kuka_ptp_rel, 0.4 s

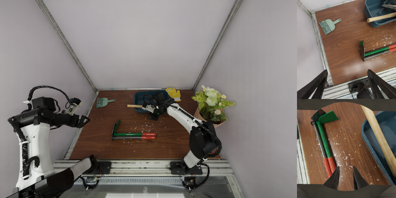R joints 27 98 78 -49 -27 -35, 318 -62 140, 10 56 -82, 92 -36 -14, 32. L joints 27 67 84 -82 21 39, 230 355 278, 50 -15 -85, -28 -96 0, 94. Camera -52 -63 798, 64 1 -77, 0 -100 -1

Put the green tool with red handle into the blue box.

R: PTP_REL {A1 5.84, A2 -0.90, A3 -7.03, A4 8.90, A5 -0.44, A6 -0.66}
R: GRIP(31.9)
